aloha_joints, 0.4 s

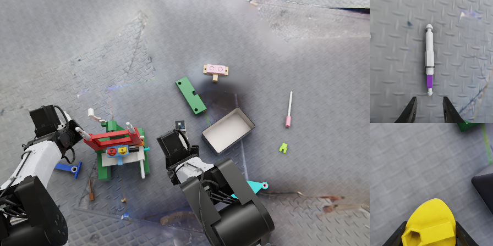R joints 13 116 47 3 13 23, 373 -118 39, 43 -13 -89, -24 -97 2, 59. L joints 6 137 91 -16 1 -18, 538 220 60, 47 3 -88, 36 -92 16, 36. Camera 165 -64 875, 34 -10 -93, -29 -96 0
[0.101, 2.388, 1.582, -0.272, 0.021, -0.320, 0.38, 0.223, 2.028, 0.815, 0.054, 0.225, 0.409, 0.63]

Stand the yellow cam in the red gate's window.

[0.101, 2.388, 1.582, -0.272, 0.021, -0.320, 0.39, 0.236, 2.007, 0.712, 0.203, 0.268, 0.454, 0.19]
